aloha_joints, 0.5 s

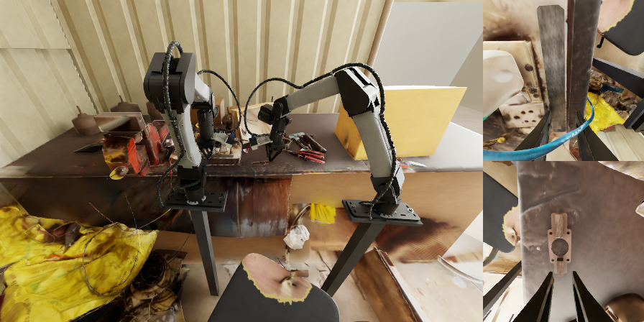R joints 50 125 95 -54 -8 -54, 262 41 28, -4 16 -99, 97 26 0, 29. L joints 0 82 48 -57 -1 86, 216 311 57, -2 1 -100, -100 -6 2, 35. Camera -433 109 491, 81 7 -58, 9 -100 0
[-0.003, 1.431, 0.843, -1.001, -0.012, 1.505, 0.37, 0.878, 2.180, 1.652, -0.943, -0.141, -0.947, 0.31]

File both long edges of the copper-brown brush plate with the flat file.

[-0.001, 1.443, 0.846, -0.979, -0.004, 1.489, 0.36, 0.883, 2.183, 1.627, -0.924, -0.140, -0.943, 0.30]
